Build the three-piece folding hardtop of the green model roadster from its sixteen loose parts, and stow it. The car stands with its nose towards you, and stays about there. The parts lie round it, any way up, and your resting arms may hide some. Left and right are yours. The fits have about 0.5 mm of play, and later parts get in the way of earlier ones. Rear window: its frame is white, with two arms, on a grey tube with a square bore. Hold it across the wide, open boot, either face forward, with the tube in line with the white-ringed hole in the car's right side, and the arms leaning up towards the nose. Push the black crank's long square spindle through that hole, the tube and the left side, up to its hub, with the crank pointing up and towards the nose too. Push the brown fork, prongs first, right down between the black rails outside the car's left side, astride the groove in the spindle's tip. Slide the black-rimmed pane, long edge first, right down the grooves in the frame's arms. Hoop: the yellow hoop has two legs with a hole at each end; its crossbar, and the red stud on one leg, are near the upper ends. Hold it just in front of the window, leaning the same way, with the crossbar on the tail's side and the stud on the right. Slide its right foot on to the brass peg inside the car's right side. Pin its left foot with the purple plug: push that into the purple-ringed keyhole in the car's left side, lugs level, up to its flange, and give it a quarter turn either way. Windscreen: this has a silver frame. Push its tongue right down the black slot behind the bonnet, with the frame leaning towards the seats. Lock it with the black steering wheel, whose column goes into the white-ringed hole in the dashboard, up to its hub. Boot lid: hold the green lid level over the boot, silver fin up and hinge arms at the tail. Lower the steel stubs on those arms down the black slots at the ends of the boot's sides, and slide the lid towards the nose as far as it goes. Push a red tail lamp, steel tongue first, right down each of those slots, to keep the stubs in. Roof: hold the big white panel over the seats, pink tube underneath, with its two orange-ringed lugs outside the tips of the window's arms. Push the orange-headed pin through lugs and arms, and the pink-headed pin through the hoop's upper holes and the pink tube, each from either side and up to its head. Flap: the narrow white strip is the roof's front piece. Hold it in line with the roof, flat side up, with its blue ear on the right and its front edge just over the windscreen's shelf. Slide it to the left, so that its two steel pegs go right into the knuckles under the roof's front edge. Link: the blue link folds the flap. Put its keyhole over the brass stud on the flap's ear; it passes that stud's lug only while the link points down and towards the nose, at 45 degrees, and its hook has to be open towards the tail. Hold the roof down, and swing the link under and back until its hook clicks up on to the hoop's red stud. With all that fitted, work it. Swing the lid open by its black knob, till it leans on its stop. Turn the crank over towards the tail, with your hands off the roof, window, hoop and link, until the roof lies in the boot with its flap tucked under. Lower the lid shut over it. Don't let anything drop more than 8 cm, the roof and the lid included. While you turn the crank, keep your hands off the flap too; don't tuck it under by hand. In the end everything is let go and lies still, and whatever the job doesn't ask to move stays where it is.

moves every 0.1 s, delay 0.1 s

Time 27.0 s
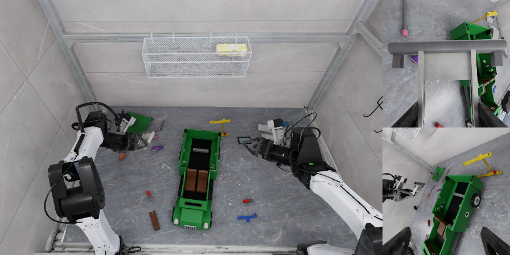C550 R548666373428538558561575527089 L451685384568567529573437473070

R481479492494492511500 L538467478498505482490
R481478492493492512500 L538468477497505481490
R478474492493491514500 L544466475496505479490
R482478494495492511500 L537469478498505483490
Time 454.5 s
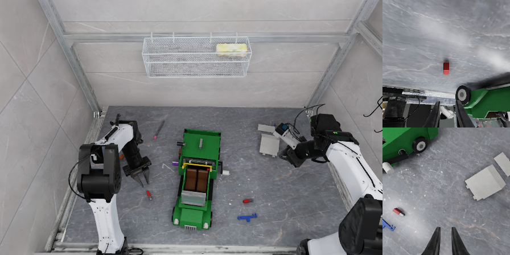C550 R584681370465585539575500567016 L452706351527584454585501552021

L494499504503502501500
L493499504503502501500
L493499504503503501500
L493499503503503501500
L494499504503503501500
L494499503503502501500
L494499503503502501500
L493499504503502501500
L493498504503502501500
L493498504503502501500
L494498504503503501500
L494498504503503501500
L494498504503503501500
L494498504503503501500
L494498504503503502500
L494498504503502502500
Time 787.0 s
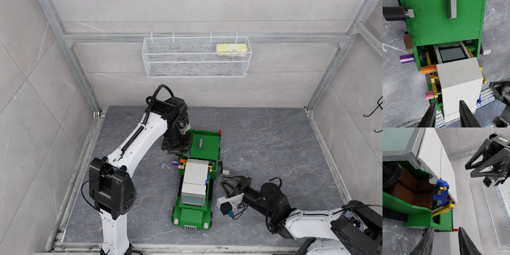C550 R529688352427519565507407536033 L492676367533594496593466487031

R521533518477505498500 L503496517495485486500
R517527517480505499500 L503495516497487487500
R519527519479505499500 L500495519497485487500
R519528518478505500500 L501496519496485486500
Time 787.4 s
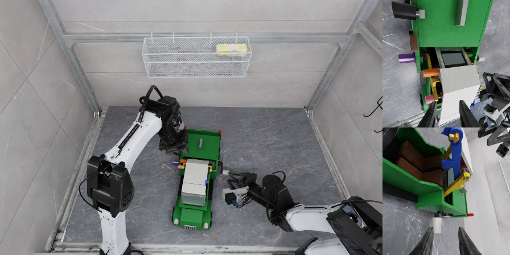C550 R535696358432531566509414550033 L491678369542591494591459502031

R517525515480504500500 L502494518497487487500
R511518507485503500500 L500495520497485486500
R503511498490499501500 L500496521496483485500
R500507497493499501500 L498498522494481484500
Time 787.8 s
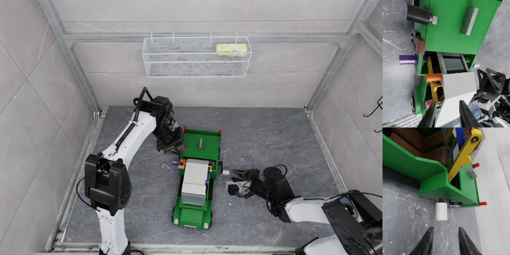C550 R540701362435540565511420560033 L489680371550586494585452519031

R500504498495499501500 L497496525495480483500
R500504498495499501500 L498496526495480482500
R501504499495500500500 L499497526495480482500
R501504499495500500500 L498497527495480482500
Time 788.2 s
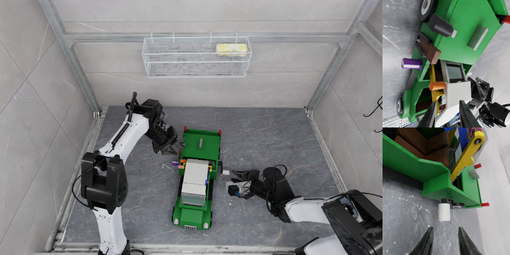C550 R540702362435540564511421560033 L486683375561579497573445541031

R501504499495500500500 L498497527495480482500
R501503500496500501500 L497497528495479482500
R501502501496500501500 L497498528495479482500
R501501501496500501500 L496498529495479482500
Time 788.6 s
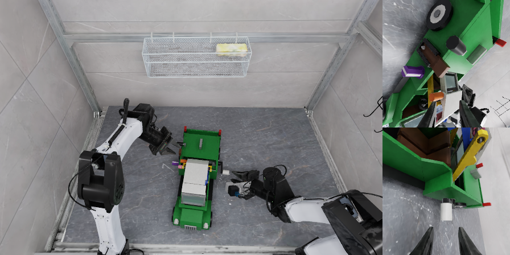C550 R540702362435541564510421561033 L484687379569572502558443558031

R501502500496500501500 L496497530496480482500
R500502500496500501500 L496496530497480483500
R500502500496500501500 L496496528498482484500
R501502500496500501500 L498494525499485486500
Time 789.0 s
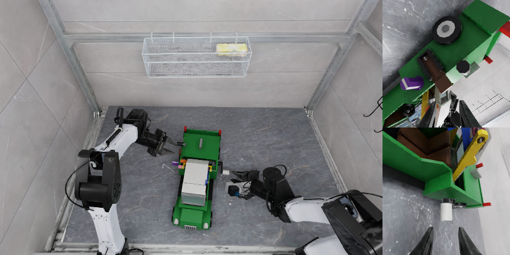C550 R540702362435541564511422561033 L482692384577563511534445576031

R501502501497500501500 L498491524501488488500
R501501501497500501500 L498489523502490489500
R500501500497500501500 L498491521502492490500
R500501500497500501500 L498492518502493491500
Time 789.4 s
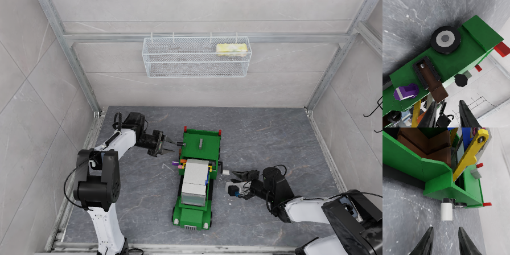C550 R540702362435541564511422561033 L481693387579559517523446581031

R501501500497500501500 L498493516502494492500
R501501501497500501500 L498493515503495492500
R501501501497500501500 L498493515503495493500
R501501501497500501500 L499491513504497494500
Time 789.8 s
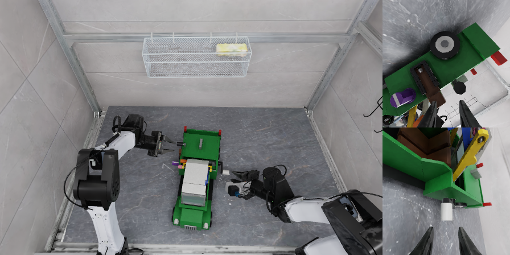C550 R540702362435541564511422561033 L481695389580556520515448584031

R501501501497500501500 L499489512505498495500
R501501500497500501500 L500487511505499496500
R500501500497500501500 L500488510505499496500
R500501500497500501500 L500488510505500496500
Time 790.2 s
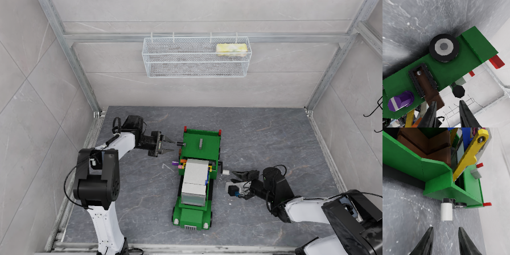C550 R540702362435541564511422561033 L481696389581555522513448585031

R501501501497500501500 L500488509505500496500
R501501501497500501500 L499488509505500496500
R501501501497500501500 L499488509505500497500
R501501500497500501500 L499488509505500497500
R501501500497500501500 L499488509505500497500
R501501501497500501500 L499488509505500497500
R501501501497500501500 L499488509505500497500
R500501500497500501500 L499489509505500497500
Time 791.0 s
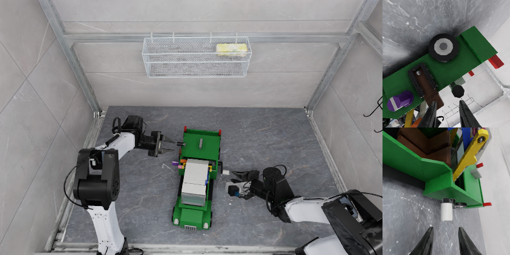C550 R540702362435541564511422561033 L481695389581554522512448584031

R500501500497500501500 L500490508504500498500
R501501500497500501500 L501491507503500498500
R501501501497500501500 L501493506503500499500
R501501501497500501500 L501493506
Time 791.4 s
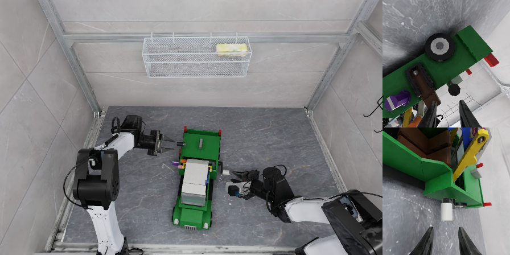C550 R540702362435541564511422561033 L480694390582553523511446583031

R501501501497500501500 L501493505
R501501501497500501500 L501494505
R500501500497500501500 L501494505
R500501500497500501500 L501494504
R501501501497500501500 L501494504
R501501501497500501500 L501494504
R501501501497500501500 L501494504
R500501500497500501500 L501494504
R501501500497500501500 L501494504
R501501501497500501500 L501494504
R501501501497500501500 L501495503
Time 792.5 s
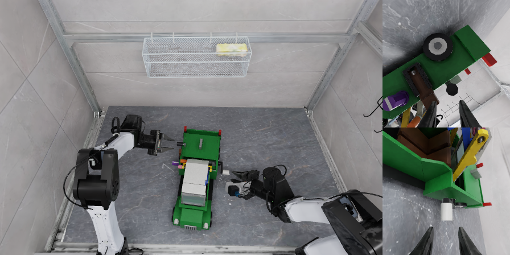C550 R540702362435541564511422561033 L480694391582552524511445583031

R500501500497500501500 L501496502
R500501500497500501500 L501498501
R501501501497500501500 L501498501
R501501501497500501500 L501498501
R501501501497500501500 L501498501
R501501500497500501500 L501498501
R501501500497500501500 L501498501
R500501500497500500500
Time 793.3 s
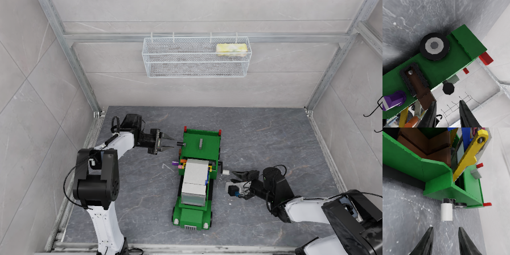C550 R540702362435541564511422561033 L481693392582552524511444582031

hold
hold
hold
hold
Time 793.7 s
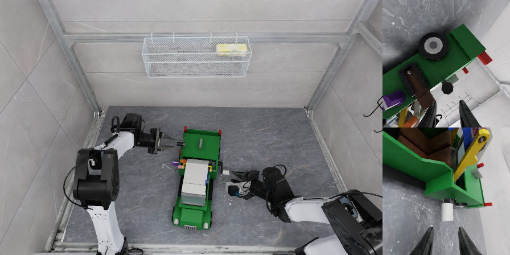C550 R540703362435542563510422562033 L481693392582552524511444582031

hold
hold
hold
R500498500
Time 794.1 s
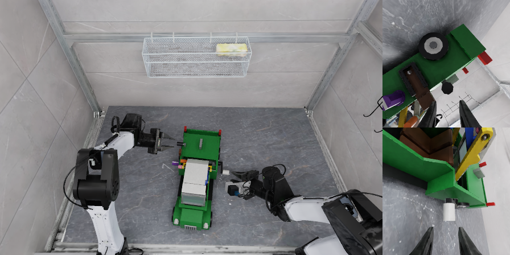C550 R540703361435544562510424564033 L481693392582552524511444582031

R500497501
R500497501
R500498501
R500498501
R500498501
R500498501
R500498501
R500498501
R500498501
R500498501
R500498501
R500498501
R500498501
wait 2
R496501504 L506503501
R491503507501499501500 L511506502
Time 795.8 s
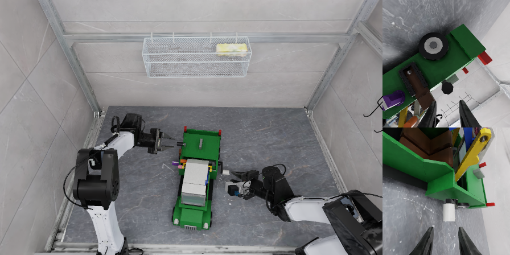C550 R539703362435543562511424564033 L481693392582552525511444582031

R492504507 L510507502
R492508508 L512510501
R492508506 L511512501
R491508507 L510513501
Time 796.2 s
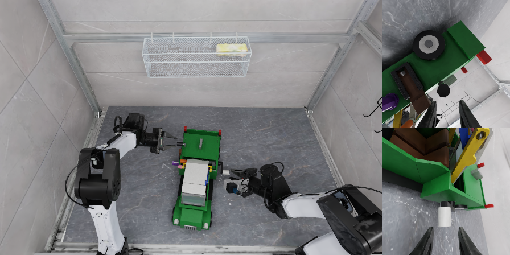C550 R538703365434542563511423563033 L484693393583550525510443581031

R493507503 L507513500
R493507503 L506513500
R493508503 L506514500
R492509504 L507515501
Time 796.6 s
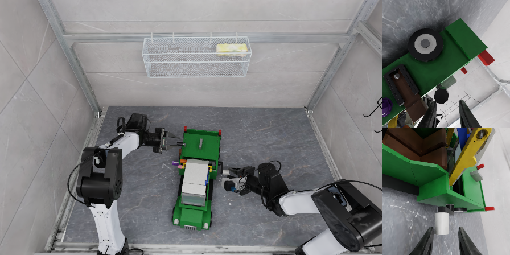C550 R536703367434541563512423562033 L486694394583549525510442581031

R493510504 L508516500498500502500
R494509502 L505515500498499502500
R496508501 L502512500499499503500
R498508499 L501509500
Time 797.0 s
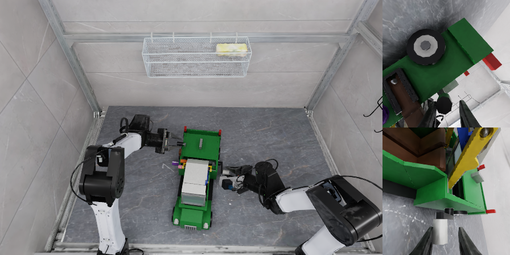C550 R534704368434541563512423562033 L488695394584549524510443582031

R498508499 L501508499499499503500
R498508499 L501508499
R498508499 L501508499
R498507499 L500508499
R498507499 L500508499
R499506498 L500508499
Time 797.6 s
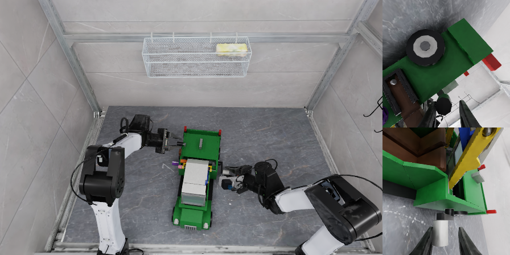C550 R534705368434541563512423563033 L488696394584549524510443582031

R499505499 L500508499
R499506498 L500508499
R499506498 L501508498
R499505498 L501507498
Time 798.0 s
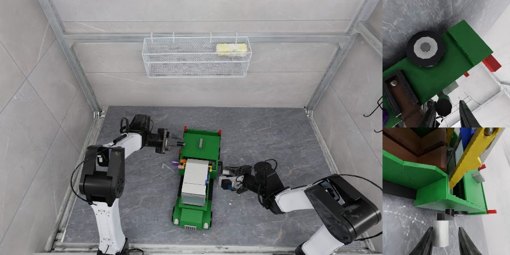C550 R534704368434541563512423562033 L488696394583550524510443582031

R499506498 L500506498
R499506498 L499505498
R499506498 L499505498
R499506498 L499505498
R499506498 L500505498
R500505498 L499505498
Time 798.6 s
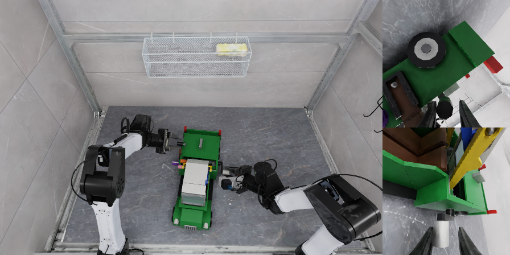C550 R534705368434541563511423563033 L488696394582551524511443582031

R500503499 L500504498
L500504498
L500504498
L499504498
L500504498
L500504498
L500504498
L500504498
L500504498
L500503498
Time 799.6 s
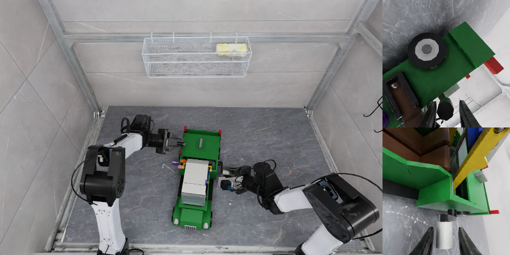C550 R534706368434542563511423563033 L488697394582551524511444582031

L500502499
hold
hold
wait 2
R501501499499500500467 L500500499500500500469
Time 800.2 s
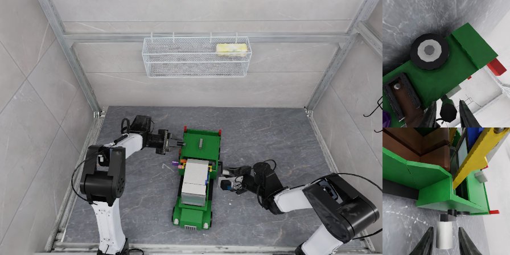C550 R534706368434542563511423563033 L488698394582552524511444582031

R500501499499500500467 L500500500500500500469
R500501499499500500484 L500500499500500500483
R500501499499500500484 L500500499500500500483
R501501499499500499484 L500500499500500500483
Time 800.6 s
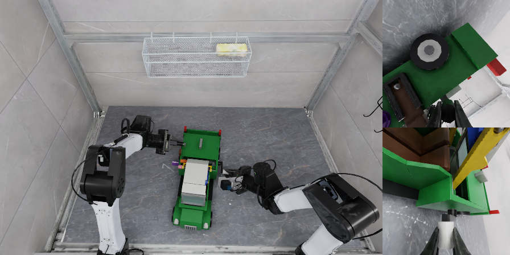C550 R534706368434542563511423563017 L488698394582551524511444582017

hold
hold
hold
hold
hold
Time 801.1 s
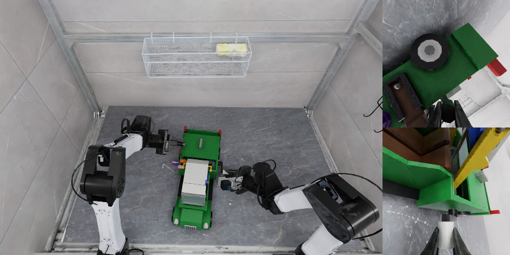C550 R534706368434542562511424564017 L488698394582551524510444582017

hold
hold
R500499500 L500496500
R500500500 L500493502
